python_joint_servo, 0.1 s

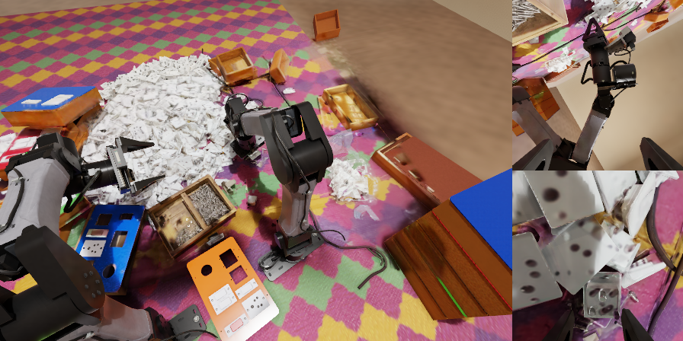R joints -9 99 60 -29 14 -18, 366 -287 44, 32 -28 -91, 5 -95 31, 46. L joints -4 97 82 -65 73 -71, 317 17 245, -1 -96 -29, 87 -15 47, 82. Camera -108 3 707, 47 -32 -82, -55 -83 0
right.servo_j([-0.153, 1.720, 1.049, -0.515, 0.239, -0.308])
right.gripper.move(0.046)
left.servo_j([-0.063, 1.691, 1.432, -1.130, 1.282, -1.231])
left.gripper.move(0.082)

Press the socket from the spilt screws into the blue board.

right.servo_j([-0.175, 1.756, 1.040, -0.472, 0.218, -0.305])
right.gripper.move(0.047)
